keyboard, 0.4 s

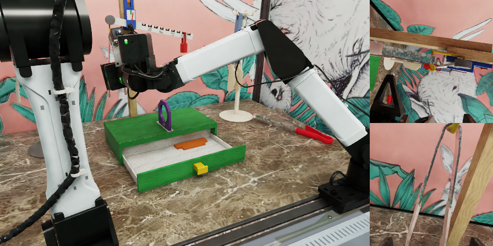R -188 157 767, -46 7 89, 88 -13 46, 65. L -252 49 716, 49 19 85, 1 -98 21, 48. Camera 410, 0 38 92, 100 0 0

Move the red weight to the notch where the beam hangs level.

L> x1
